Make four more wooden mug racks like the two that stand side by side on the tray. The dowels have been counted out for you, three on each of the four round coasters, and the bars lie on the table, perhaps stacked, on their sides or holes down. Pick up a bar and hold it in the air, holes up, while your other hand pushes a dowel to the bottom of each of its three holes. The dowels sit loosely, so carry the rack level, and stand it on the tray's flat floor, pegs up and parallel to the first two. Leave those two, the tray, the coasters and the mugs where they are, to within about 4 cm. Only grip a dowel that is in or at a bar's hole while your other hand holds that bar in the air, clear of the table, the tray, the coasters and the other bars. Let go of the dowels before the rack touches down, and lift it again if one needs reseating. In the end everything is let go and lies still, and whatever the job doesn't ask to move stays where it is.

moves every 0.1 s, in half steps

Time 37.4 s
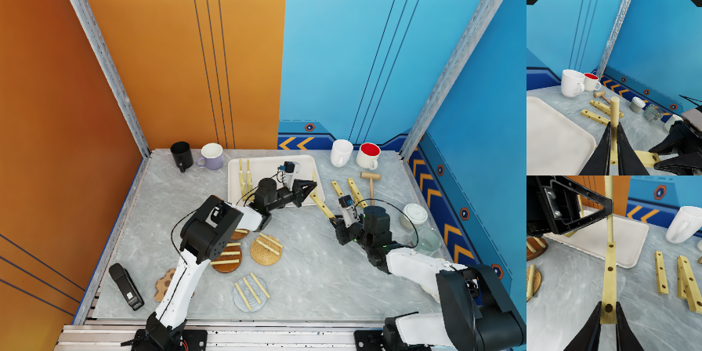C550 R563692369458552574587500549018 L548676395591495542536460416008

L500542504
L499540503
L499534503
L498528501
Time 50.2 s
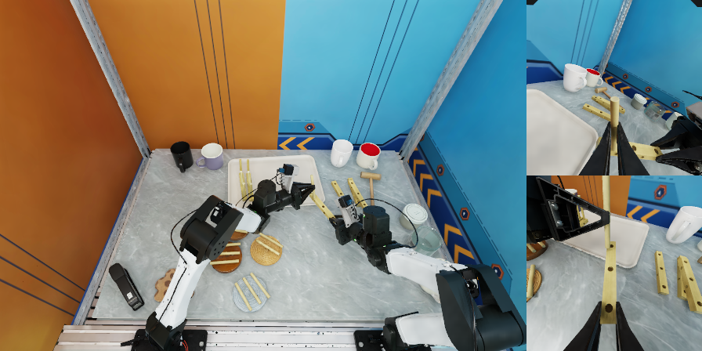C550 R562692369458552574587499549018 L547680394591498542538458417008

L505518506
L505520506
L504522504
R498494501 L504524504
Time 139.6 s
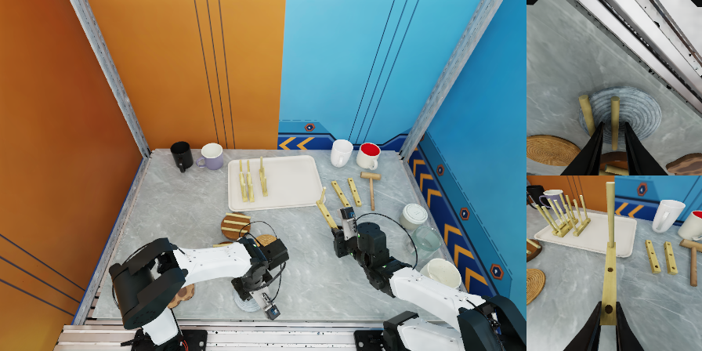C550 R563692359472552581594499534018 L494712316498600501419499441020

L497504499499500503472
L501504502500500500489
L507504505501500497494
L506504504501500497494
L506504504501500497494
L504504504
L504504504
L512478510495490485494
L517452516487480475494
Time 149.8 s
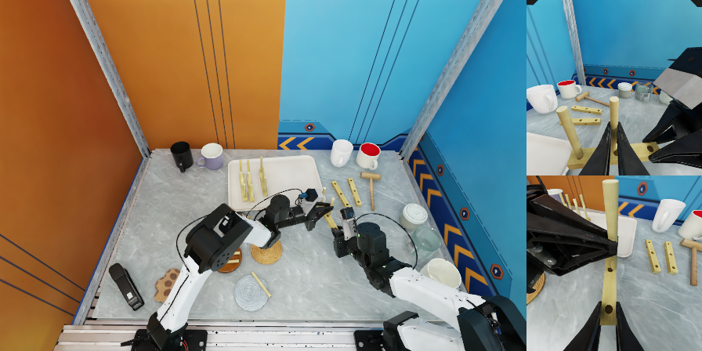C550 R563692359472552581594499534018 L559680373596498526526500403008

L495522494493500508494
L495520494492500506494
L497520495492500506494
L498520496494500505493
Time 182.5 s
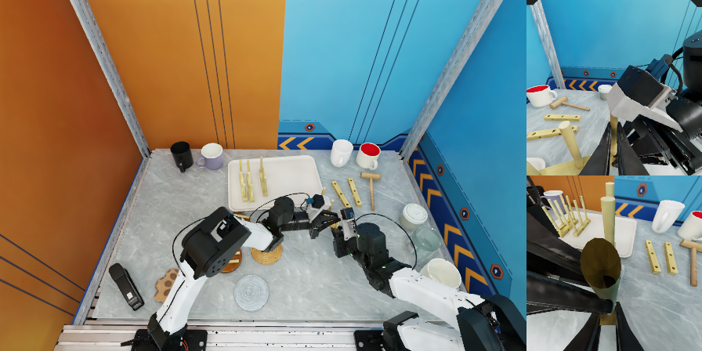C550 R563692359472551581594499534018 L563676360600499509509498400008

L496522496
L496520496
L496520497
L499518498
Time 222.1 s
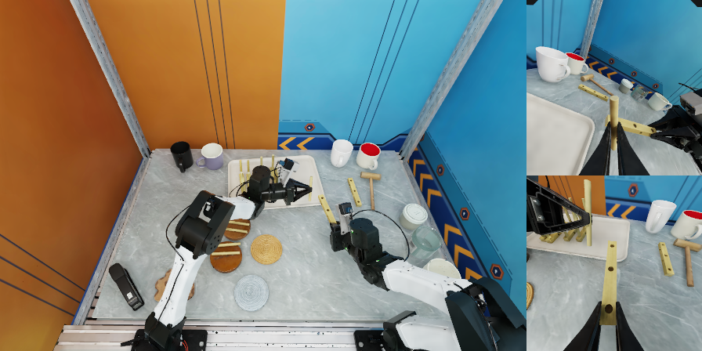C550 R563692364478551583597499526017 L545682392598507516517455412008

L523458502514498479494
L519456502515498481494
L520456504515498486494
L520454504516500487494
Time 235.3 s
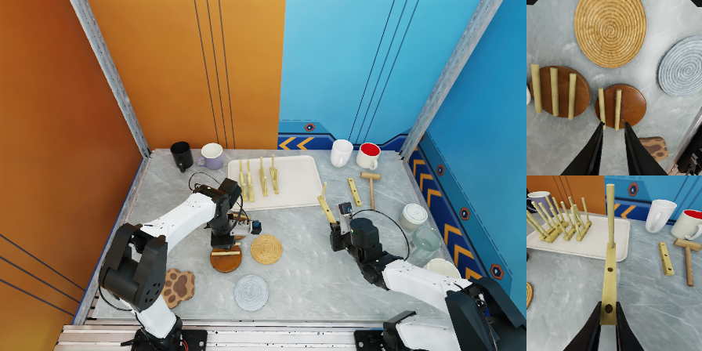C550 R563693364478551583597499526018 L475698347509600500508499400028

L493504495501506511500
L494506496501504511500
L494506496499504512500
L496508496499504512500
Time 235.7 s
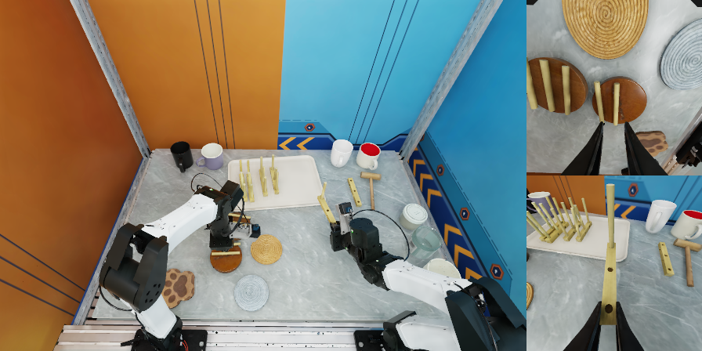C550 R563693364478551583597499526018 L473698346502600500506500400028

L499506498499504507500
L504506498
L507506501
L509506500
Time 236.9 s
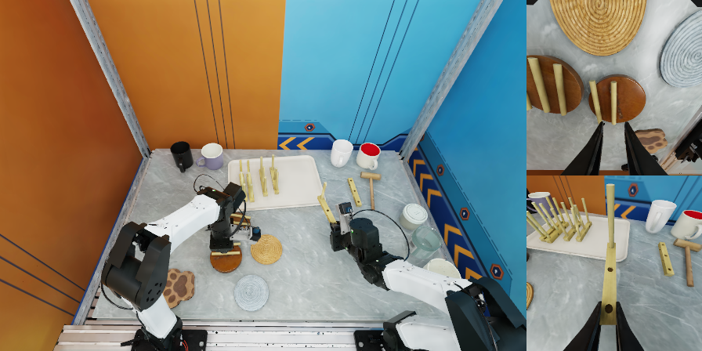C550 R563693364478551583597499526018 L472699345498600498505499400028

L504498504
L503498505
L502498504
L502498504
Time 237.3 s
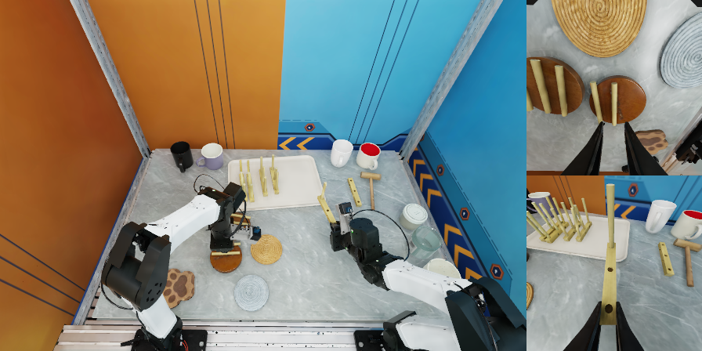C550 R563692364478551583597499526018 L473699345499600499505499400028

hold
hold
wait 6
L497518499
L496532497
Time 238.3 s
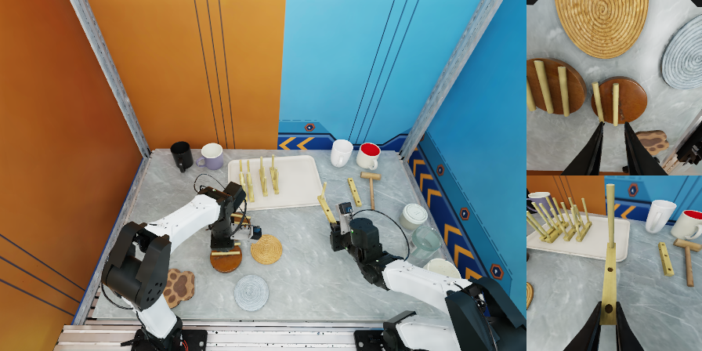C550 R563692364478551583597499526018 L473700346500600500504500400028

L496542496
L493540490
L494536492
L495530494
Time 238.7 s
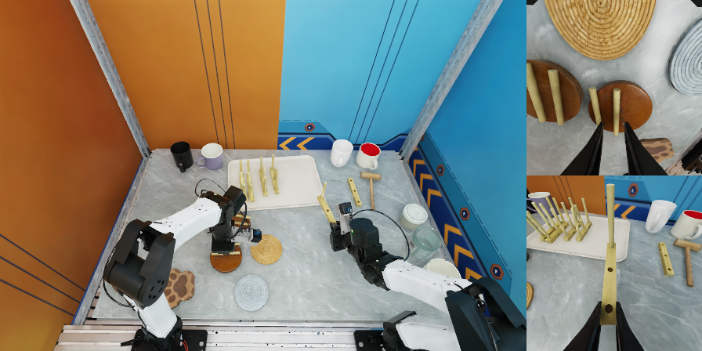C550 R563692364478551583597499526018 L473704346500600500504500400028

L494530492
L494530492
L493530490
L493530490499498503500
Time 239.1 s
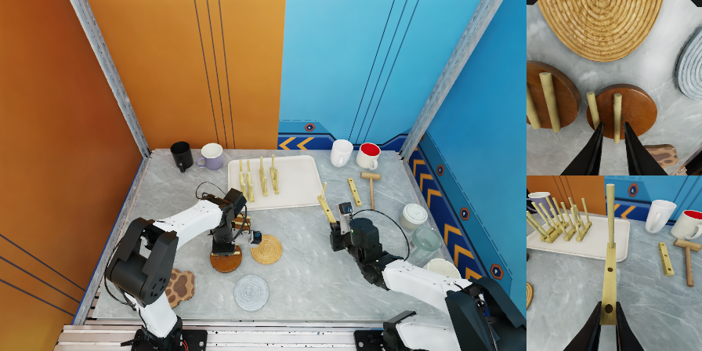C550 R563692364478551583597499526018 L473707346500600500504500400028

L493526490
L493518490
L494514492
L492512488
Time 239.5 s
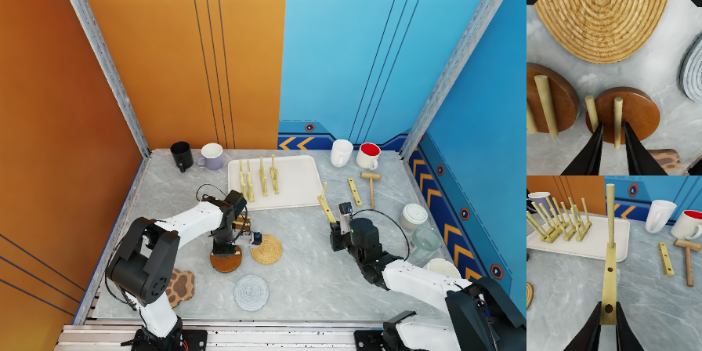C550 R563692364478551583597499526018 L474709347501600501504501400028

L490512489
L489512487496498504500
L490508489
L493504495
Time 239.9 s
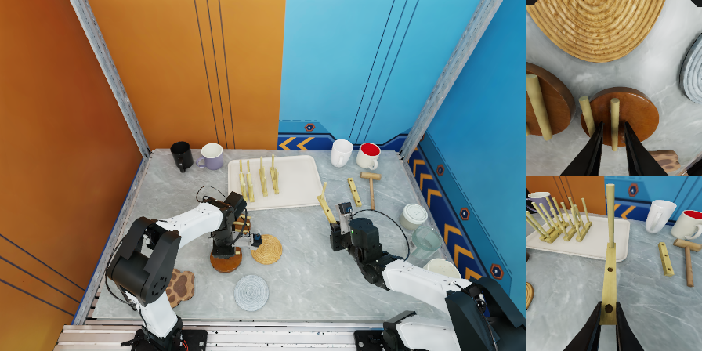C550 R563692364478551583597499526018 L473710345500600500505500400028

L494502496
L496500497
L496500497
hold
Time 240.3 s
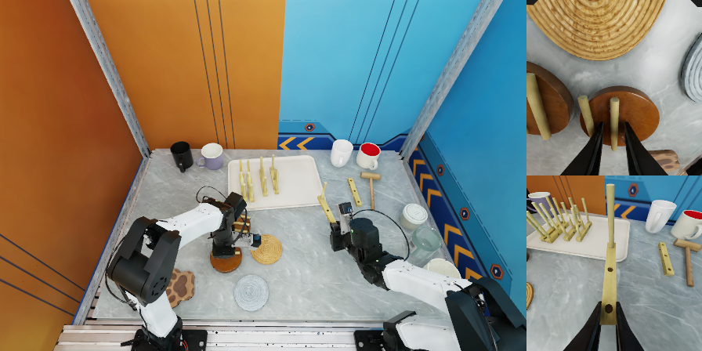C550 R563692364478551583597499526018 L473710345499600500505500400028

hold
hold
L499500498498500501472
L499500498500500500472
L499500498500500500489
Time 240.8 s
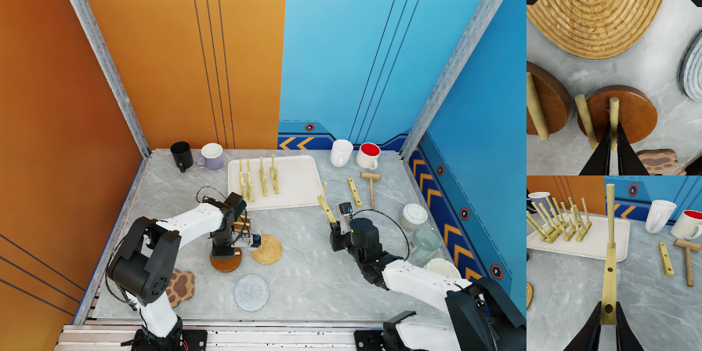C550 R563692364478551583597499526018 L473710345499600499505499400008

L501500502500500500494
L501500502500500500494
L501500502500500500494
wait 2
L514472506498496483494
L527442513497492468494
L555426524496490453494
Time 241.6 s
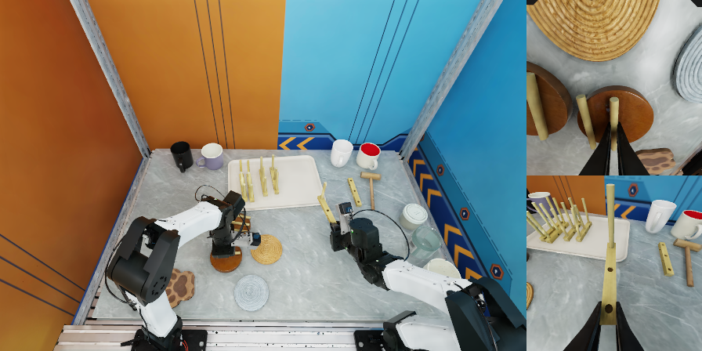C550 R563692364478551583597499526018 L474708345504600497508497400008

L573414539501488444494
L590422542500490442494
L596430539498488443494
L580448529496490453494
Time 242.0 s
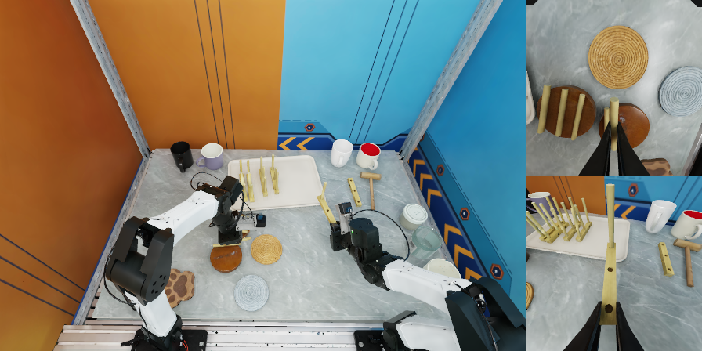C550 R563692364478551583597499526018 L485698351528596498512495401008

L578456530495490453494
L583456537495490451494
L576456540500490455494
L582448548503490452494
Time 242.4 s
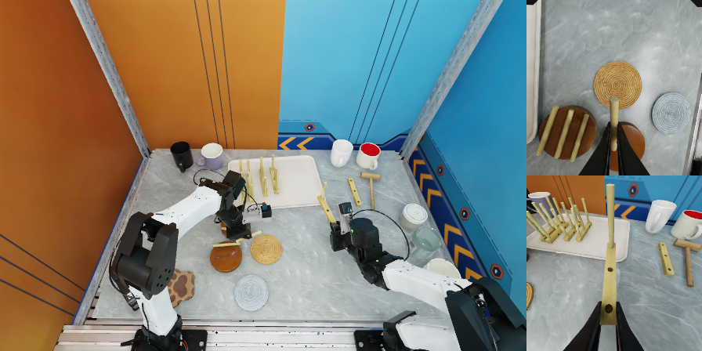C550 R563692364478551583597499526018 L494696354543590495516487402008

L588444550504488449494
L580448547504492453494
L585444549504492451494
L589440552504490449494
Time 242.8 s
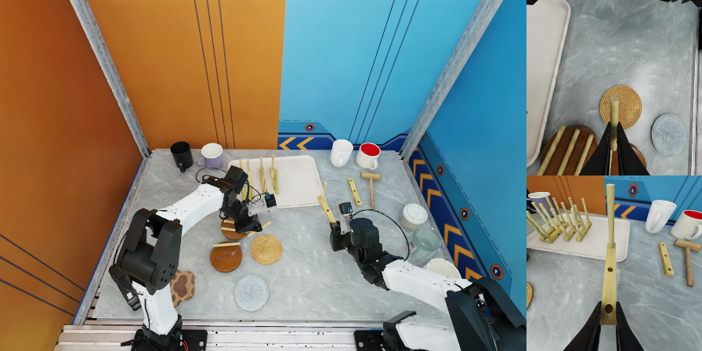C550 R563692364478551583597499526018 L502692359558581497520482404008

L580442547505492453494
L587438548506492450494
L594432549507492447494
L585436545507496452494
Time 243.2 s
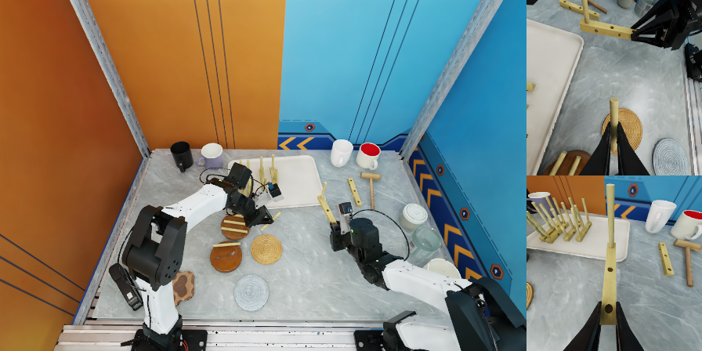C550 R563692364478551583597499526018 L512688365572570501523477406008

L587434548506494450494
L591428553507494447494
L581430546509494451494
L586424546510494448494
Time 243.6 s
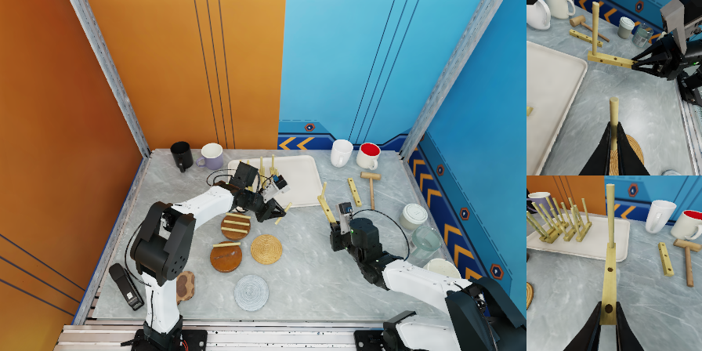C550 R563692364478551583597499526018 L522685370583556504525471408008

L588420550511494445494
L574430541510496453494
L577438538508496449494
L581436536508494445494
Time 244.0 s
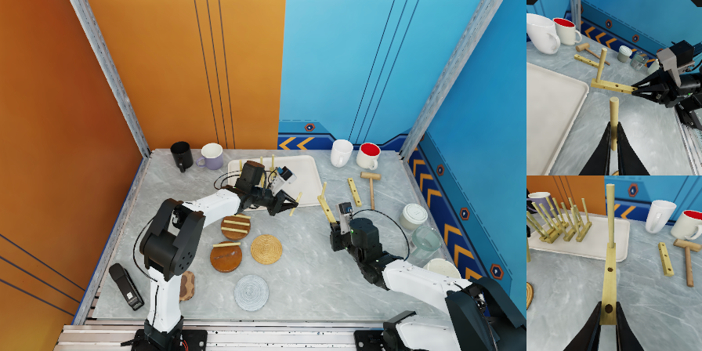C550 R563692364478551583597499526018 L532680376591540509524465409008

L582444530509492437494
L580452525508490436494
L555450515512494449494
L546442515515492450494
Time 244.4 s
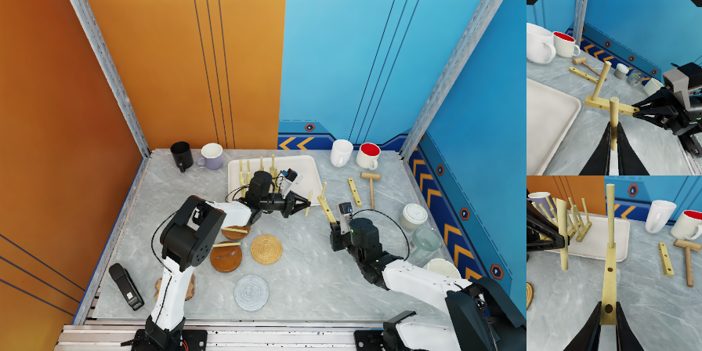C550 R563692364478551583597499526018 L543683379597521512521456413008

L540436513519490453494
L532444511518490460494
L530458503515494468494
L526458503515494472494
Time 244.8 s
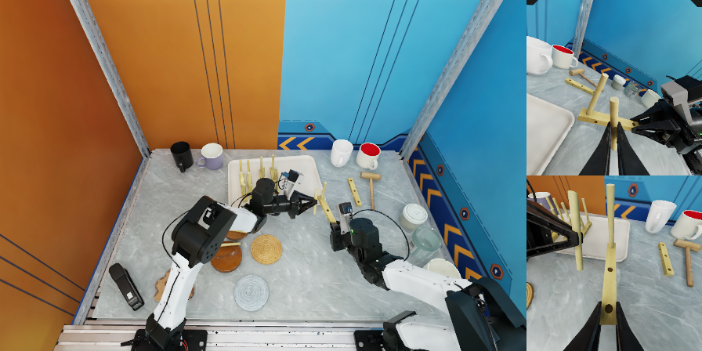C550 R563692364478551583597499526018 L548682379598507516518454413008

L522458504517494476494
L518460504516496479494
L520456504518498482494
L521454505519498484494
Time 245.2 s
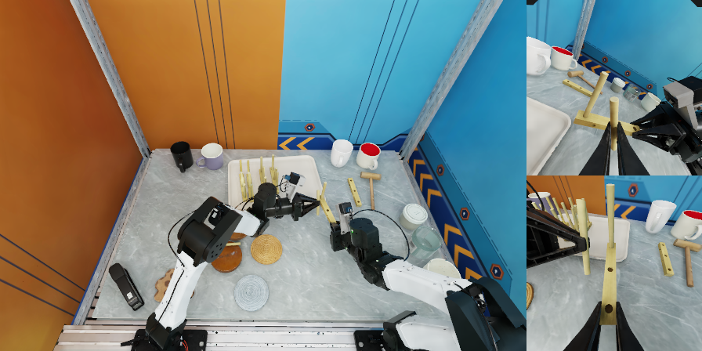C550 R563692364478551583597499526018 L550683379598504518517453414008

L522454504518498487494
L521458503518498487493
L517460503516498487493
L512462505516498487493
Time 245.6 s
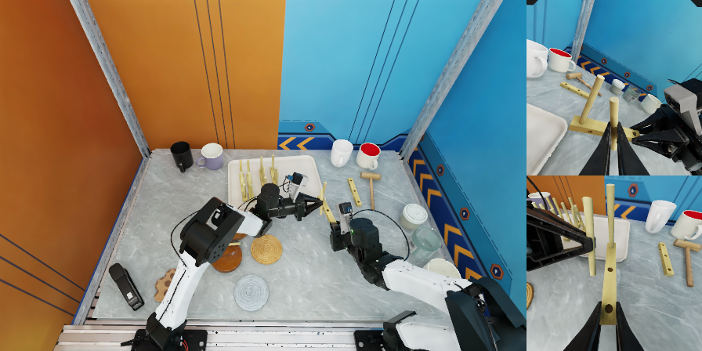C550 R563692364478551583597499526018 L552682379598502518517453413008

L507460505516498487493
L505458506516498487493
L507456505516500487493
L507458505517500489494
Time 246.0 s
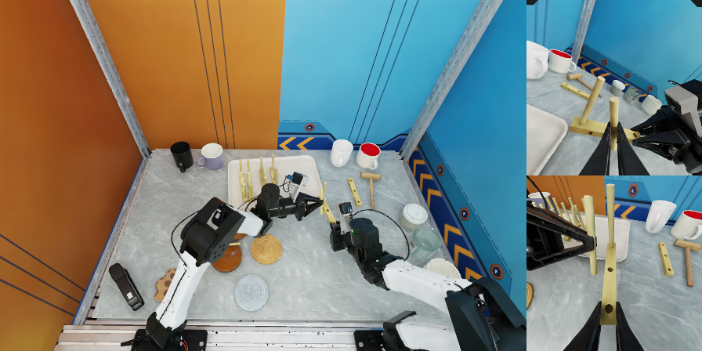C550 R563692364478551583597499526018 L553681380598501518517454413008

L504462504515500490494
L503474501512500492494
L502486499507500496494
L502492499
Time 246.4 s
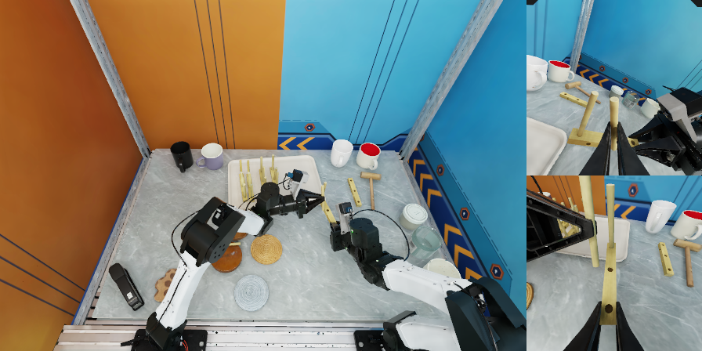C550 R563692364478551583597499526018 L553677380598496518515458411008

hold
hold
hold
hold
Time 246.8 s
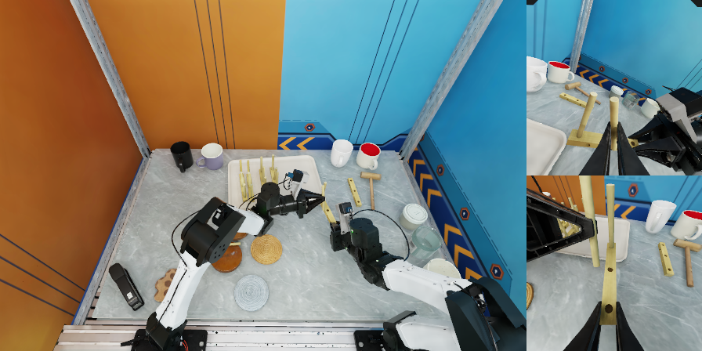C550 R563692364478551583597499526018 L553677380598496518515459410008

L511504499498500501494
L523506497496500500494
L526510498
L524520499492500502494
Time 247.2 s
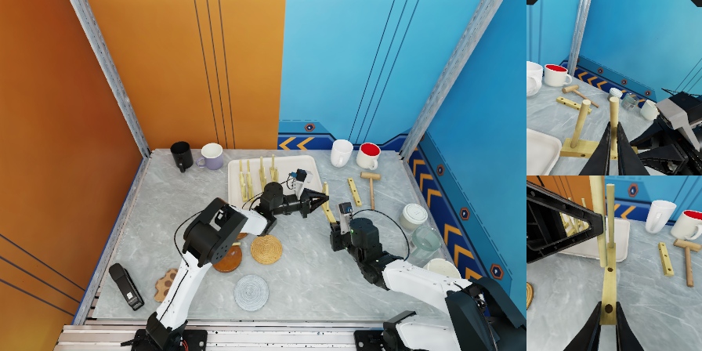C550 R563692364478551583597499526018 L557676379598494518514460409008

L512532501491500504494
L503536505491498504494
L500540504493498504494
L499540503492500502494
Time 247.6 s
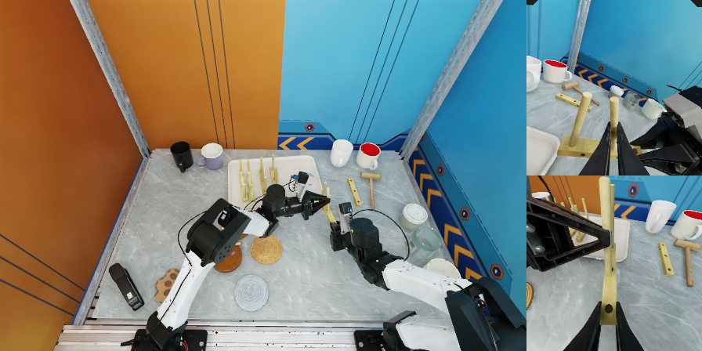C550 R563693364478551583597499526018 L558680379598496518515459410008

L498530501
L498524501
L497526499
L498528501495500503494
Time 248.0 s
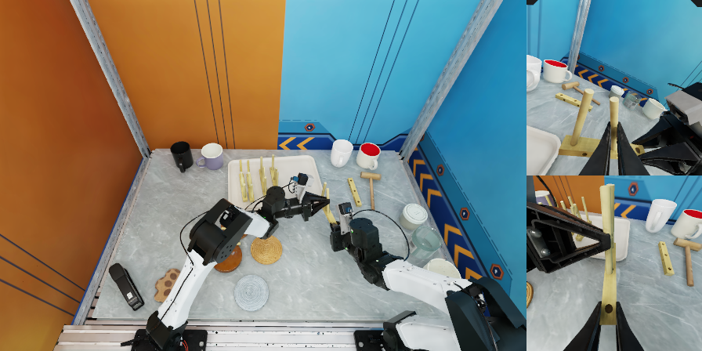C550 R563693364479552583597499526018 L558681380598494518514460410008

L498528501493500504494
L499526503493500504494
L499526503491500504494
L497526504491500504494
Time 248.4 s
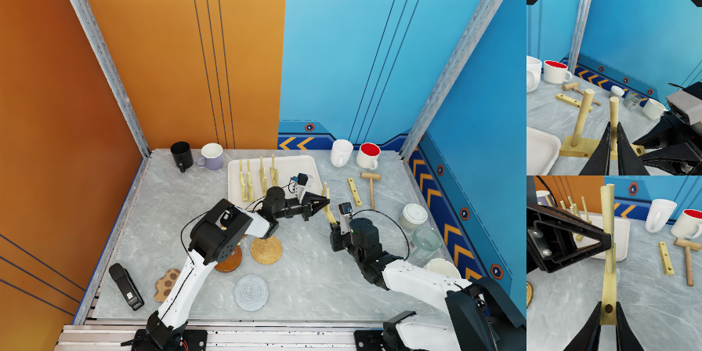C550 R563693364479552583597499526018 L558681380598494518514460409008

L496524506491500504494
L495524507491500504494
L493524508491500504494
L493524508491502504494
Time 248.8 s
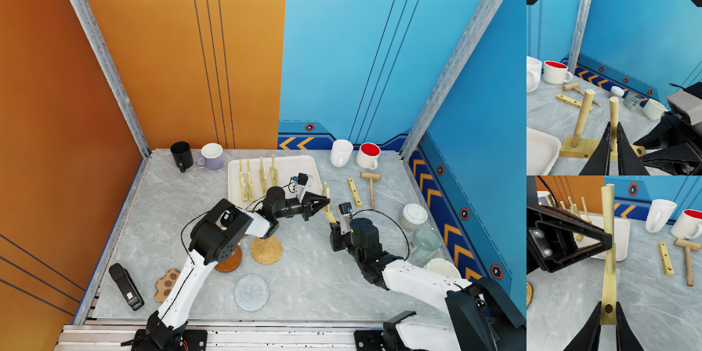C550 R563693364479552583597499526018 L558681380598493518514460409008

L492524506491502504494
L493526508491502504494
L489526510489500505494
L489526510489500505494
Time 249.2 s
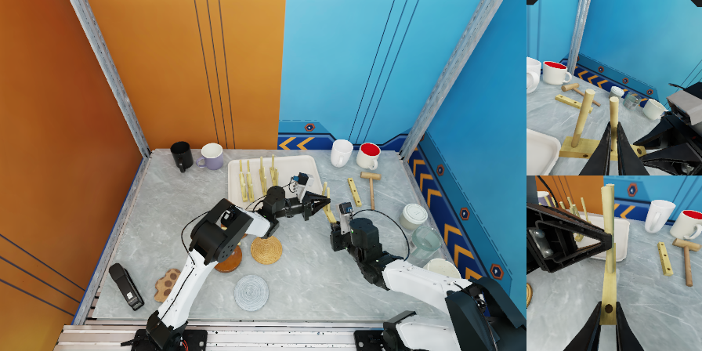C550 R563692364479551583597498525018 L558681380598493518514460409008

L489526510489500505494
L490526507489500505494
L490526507489500505494
L490526507489500505494
L490526507489500505494
L492526506492500506494
L495524503492500506494
L497520499496502504494
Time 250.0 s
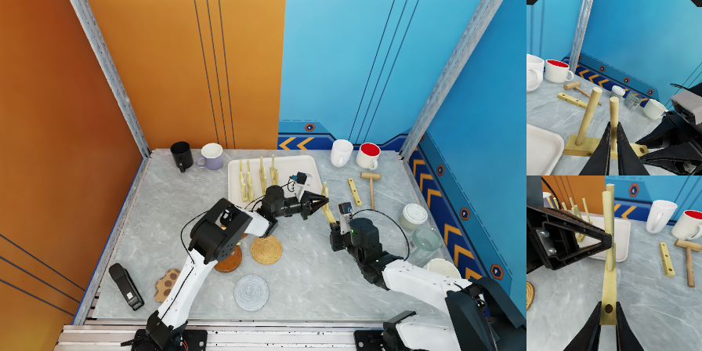C550 R562692364478551583596499526018 L557681381598494518514459410008

L498520501496500504494
L498518501496500504494
L498516501
L496514502
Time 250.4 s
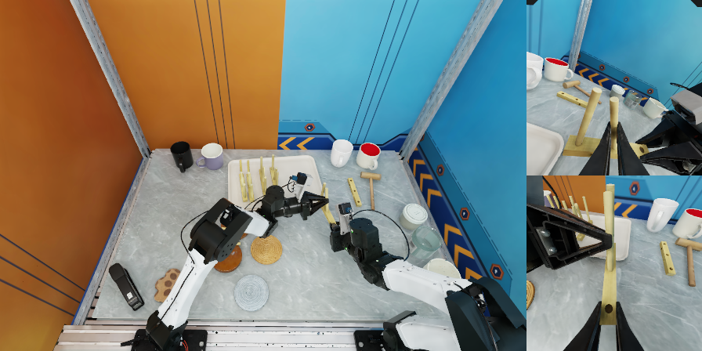C550 R562693364478552582596499527018 L557682381598495518514458410008

R501496502 L496512502
R502496504 L497512504
R502496504 L496510502
R504496503 L498510501
R502496504 L498510501
R502496504 L498510501
R502496504 L498510501
R504496504 L498508501
R504496504 L498508501
R504494503 L498508501
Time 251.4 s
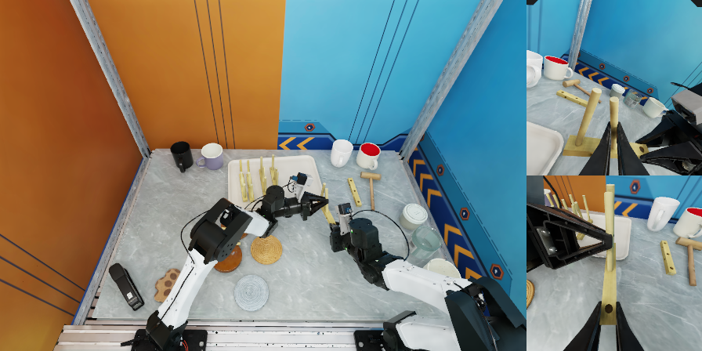C550 R562693364478552582596499527018 L557683381598496517514458410008

R502494504 L498506501
R502494504 L498506501
R502494504 L502506499503500501494
R501494502 L504504498506500504494
R502494504 L507502492518498504494
R501494502 L510500488527498509494
R501494502 L511498486534498510494
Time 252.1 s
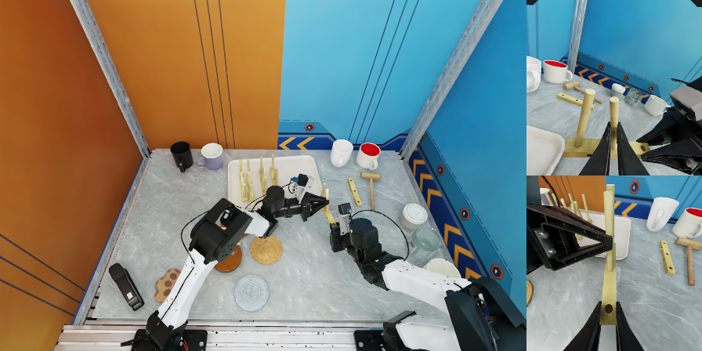C550 R563693364479553582596498526018 L558683380599495516514466407008

R499494503 L512498483538498512494
R497492504 L509494482538496512494
R497492504 L507492483538496512494
R497492504 L508488485533496512494
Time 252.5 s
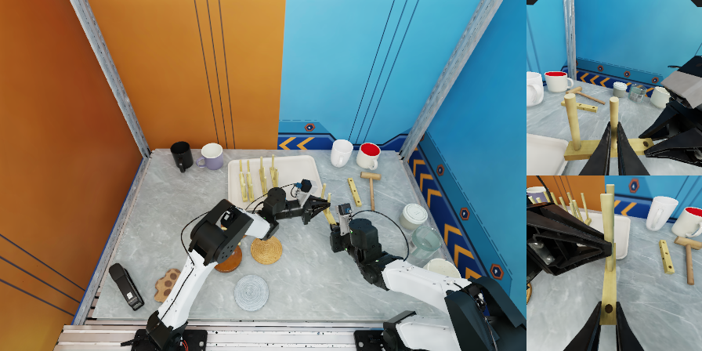C550 R563694363479553582597498526018 L559683378599497516515484402008

R497492504 L509486487530496512494
R497492504 L507486492520496508494
R497492504 L508488494512498505494
R496494502 L506490495504498504494
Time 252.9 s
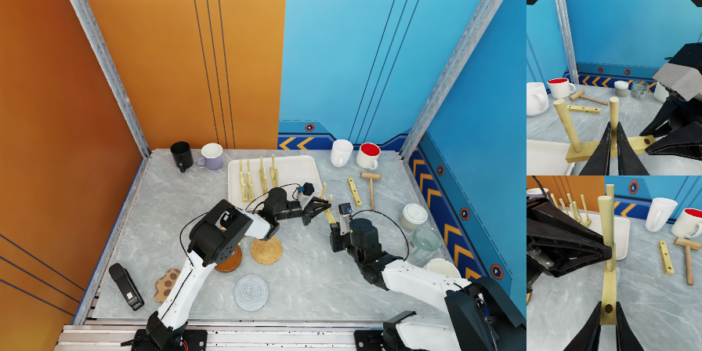C550 R563693364479552583597498526018 L559682377599498516516496401008

R496496502 L506490495
R496496502 L504490496
R496496502 L505490497
R498496501 L505490497
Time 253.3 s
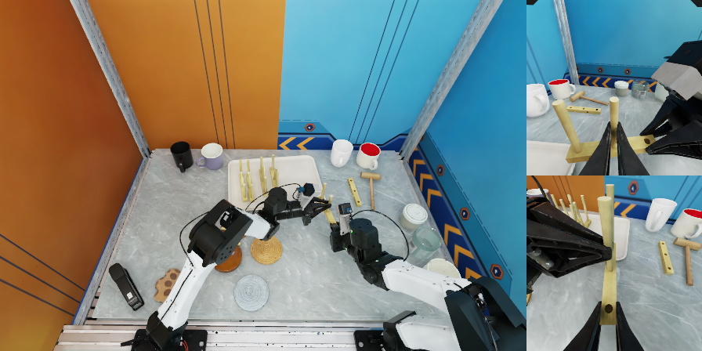C550 R563693364479552583597498526018 L559682377599498516516497401008

R498496501 L505492497
R498496501 L505490497496498502522
R498496501 L505490497496498502522
L504488496496498502517
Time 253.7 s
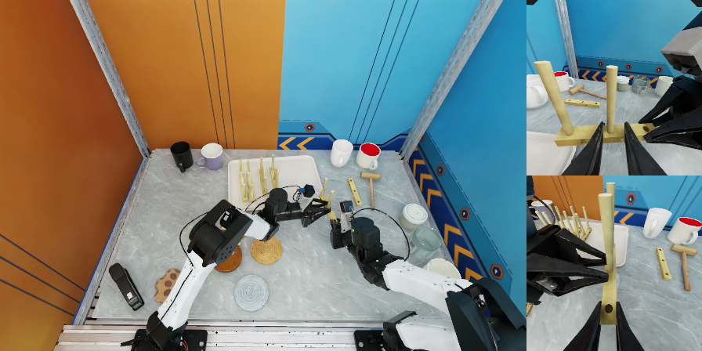C550 R563690365479548585597499525018 L559686377599503516517494402028

R499522489489498496490 L507464496506498495500
R496522488489498496490 L507464496505500493500
R496522488489498496490 L509464496505500493500
R499520489489498496490 L488466490505502497500
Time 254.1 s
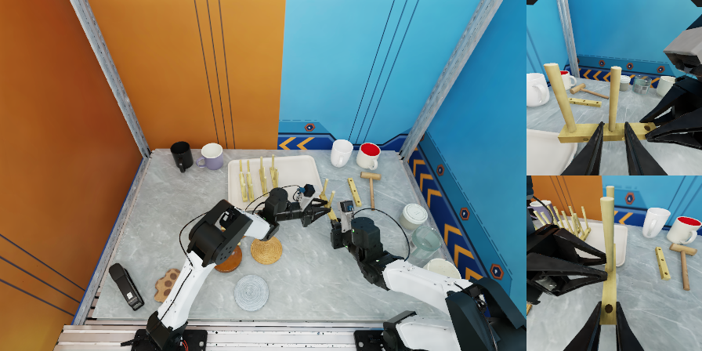C550 R563690365479548585597499524018 L558686377598504518518493402028

R499520489489498496490 L469466487505502502500
R499520489489498496490 L445466479504504513500
R499522489492498497490 L428462478506506521500
R502528486489498496490 L419458480509508527500
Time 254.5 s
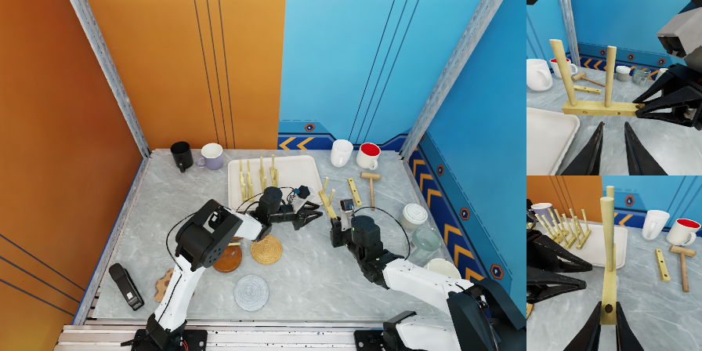C550 R563689366479547586597499524018 L551688374597515519520490403028

R502530486489498496490 L415458478511510530500
R502528486489498496490 L438470475511512526500
R501522488492498497490 L439492468504514531500
R500518491 L434504466503514537500
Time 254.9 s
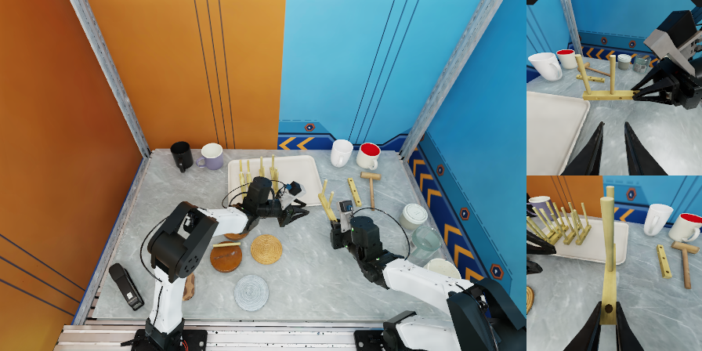C550 R563691365479550584597499525018 L538684372592533518521494402028

R502514495 L445504470501514529500
R502510495 L436498471502514530500
R501508497 L432500471503514532500
L446494478504512527500
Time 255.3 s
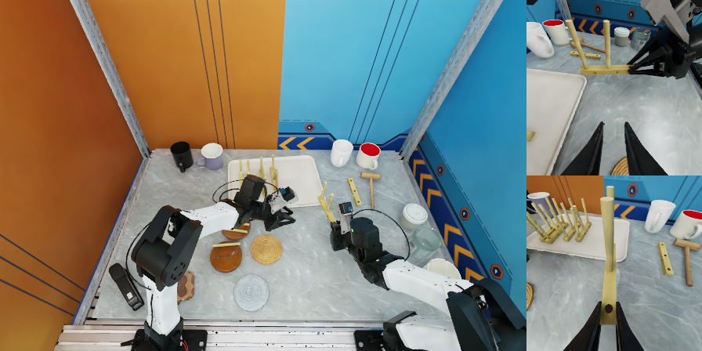C550 R563692364479552583597499525018 L527689367584552513519493402028

L442486482507510528500
L438482484507510532500
L452476493510510524500
L444476495509510527500
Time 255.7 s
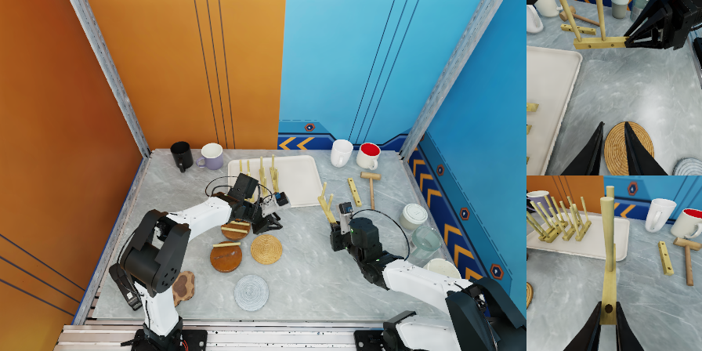C550 R563693364479552583597499525018 L516691363573568509518494402028

L436484492506510530500
L448482495507508523500
R501496502 L443482493507508528500
R501496502 L437484491507510532500
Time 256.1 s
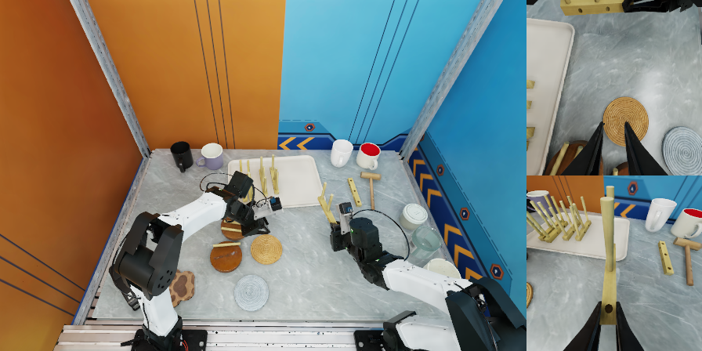C550 R563693364479552583597499525018 L506694359559580505516494401028

R501496502 L450478498508508525500
R501496502 L443480497507508528500
R501496502 L435486495506508530500
R499496503 L451484500507506523500
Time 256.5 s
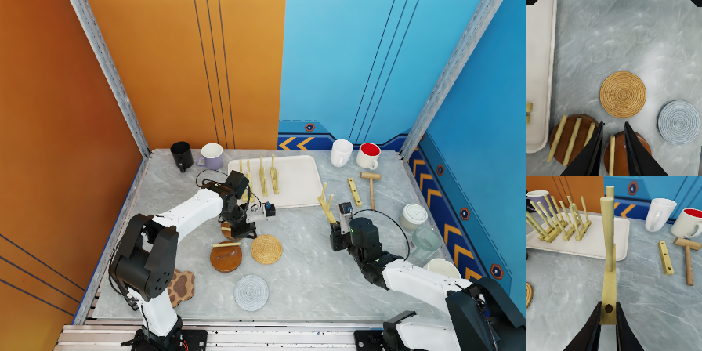C550 R563693364479552583597499525018 L495695356543590501514495401028

L446488500507506528500
R499496503 L447490502506506530500
L459486507507506523500
L462490508507506523500
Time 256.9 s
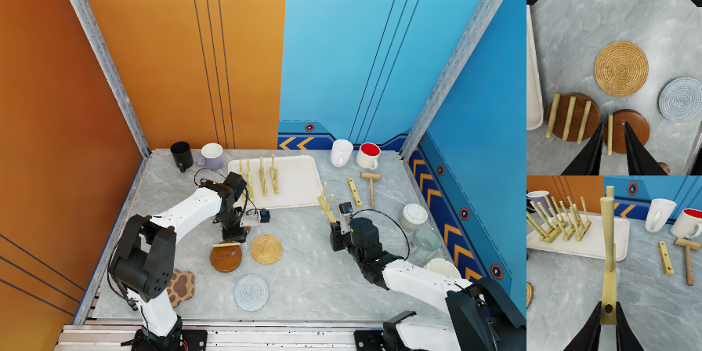C550 R563693364479552583597499525018 L486697353527596499512495401028

L467492510507504523500
L470496511505504524500
L483492515506504517500
L489496514506504513500
